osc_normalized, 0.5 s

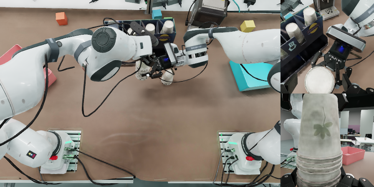R 373 64 240, -29 96 0, 96 29 0, 74. L 380 47 358, 39 -36 -85, -68 -73 0, 88. Camera -34 79 1033, 32 -2 -95, 0 -100 2

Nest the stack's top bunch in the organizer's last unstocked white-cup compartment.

[0.000, 0.000, 0.000, -0.004, 0.007, 0.001, 0.22, -0.001, 0.003, -0.001, 0.000, 0.000, 0.000, -1.00]
